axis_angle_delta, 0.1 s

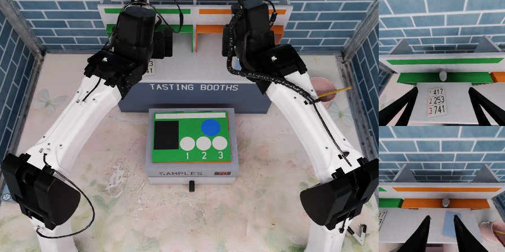R 539 -120 326, 87 1 -50, 2 -100 0, 44. L 547 112 314, 89 -1 -45, -2 -100 -2, 93. Camera 2 -4 867, 45 1 -89, 1 -100 -1

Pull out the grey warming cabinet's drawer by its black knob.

right position: -3.0 0.0 1.6; rotation: 0.21 -0.34 -0.92 2.3; gripper: 4.5
left position: -0.9 -0.1 2.5; rotation: -0.45 -0.89 -0.10 3.6; gripper: 9.4
